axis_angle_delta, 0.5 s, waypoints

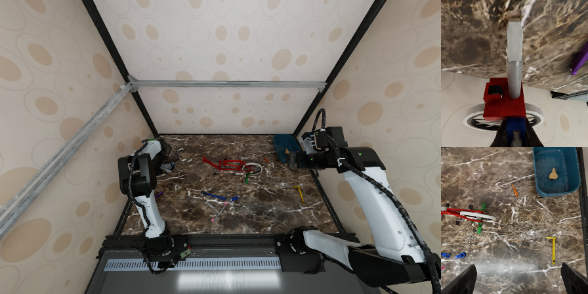R 279 -289 297, 52 4 -85, 0 -100 -5, 93. L 321 458 84, -30 50 -81, -87 -50 1, 13. Camera -55 63 793, 65 -1 -76, -1 -100 1

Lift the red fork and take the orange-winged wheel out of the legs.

right position: 2.7 1.8 0.2; rotation: 0.89 -0.45 -0.02 5.6
left position: 0.7 -0.1 1.1; rotation: 0.19 -0.98 -0.04 1.1; gripper: 0.0
